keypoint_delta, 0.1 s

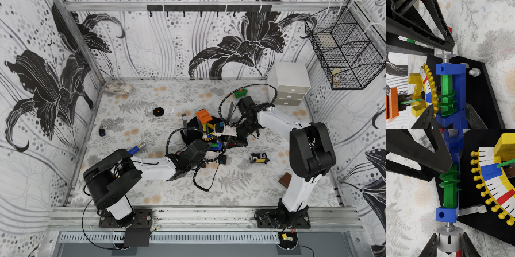R 146 826 419, -51 85 -13, 0 15 99, 29. L 60 823 397, 50 59 63, -2 74 -67, 36. Camera 903, -1 86 52, 100 1 0

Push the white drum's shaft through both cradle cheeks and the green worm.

R503499500500505530500496472 L487484484498504499496497505
